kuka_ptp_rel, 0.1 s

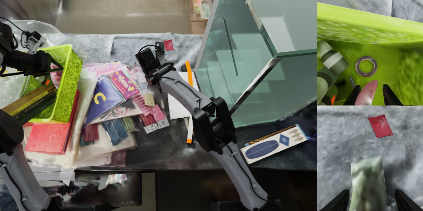R joints 33 157 136 -35 31 30, 579 -33 17, 68 -17 -71, -16 -98 8, 69. L joints 15 138 134 -75 32 10, 510 362 133, 29 -46 -84, -3 -88 47, 35. Camera 74 -8 773, 40 -1 -92, -3 -100 0

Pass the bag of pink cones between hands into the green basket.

R: PTP_REL {A1 -0.02, A2 0.00, A3 -0.02, A4 0.09, A5 -0.11, A6 -0.05}
R: GRIP(68.6)
L: GRIP(35.8)
